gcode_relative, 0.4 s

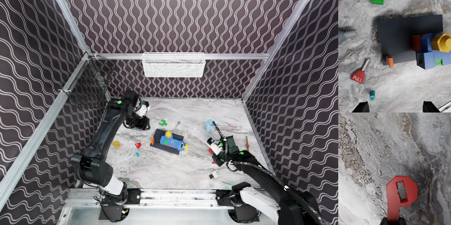R 216 -222 64, 39 19 -90, 61 -79 10, 9. L 309 190 237, 19 -30 -93, -39 -90 21, 54. Camera -104 45 890, 62 1 -79, 1 -100 0

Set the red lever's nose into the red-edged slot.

T1 G91 G1 X10.1 Y29.9 Z33.0 A-2.3 B-10.5 C7.7 S0.0
T2 G91 G1 X-1.1 Y-16.9 Z6.0 A-10.4 B7.6 C1.8 S54.0
